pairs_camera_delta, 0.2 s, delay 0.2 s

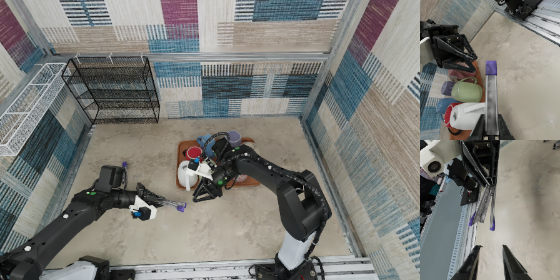R -48 196 779, -76 63 17, -4 -31 95, 28. L -168 212 775, 87 19 45, -24 97 6, 16. Camera 883, -2 -64 -77

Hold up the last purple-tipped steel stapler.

R: position x=+19 y=-14 z=-6 rotation rx=+18.1 ry=-5.1 rz=+13.1 grip=+1 | L: position x=+10 y=-5 z=+1 rotation rx=-18.0 ry=-0.1 rz=-9.7 grip=-16
